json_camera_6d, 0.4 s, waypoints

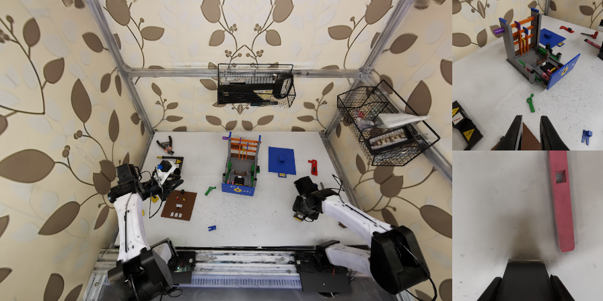R 352 276 863, 14 43 89, 88 36 -32, 44. L -187 117 740, 71 -17 68, 62 61 -50, 20. Camera 889, -1 -63 -78
{"right": {"position": [0.352, 0.276, 0.863], "rotation": [0.461, -0.824, 0.329, 0.876, 0.365, -0.315], "gripper": 0.044}, "left": {"position": [-0.187, 0.117, 0.740], "rotation": [0.332, -0.777, -0.535, 0.619, 0.607, -0.498], "gripper": 0.020}}

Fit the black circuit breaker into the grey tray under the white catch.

{"right": {"position": [0.334, 0.212, 0.825], "rotation": [0.428, -0.851, 0.306, 0.892, 0.341, -0.297], "gripper": 0.000}, "left": {"position": [-0.187, 0.117, 0.740], "rotation": [0.332, -0.777, -0.535, 0.619, 0.607, -0.498], "gripper": 0.020}}
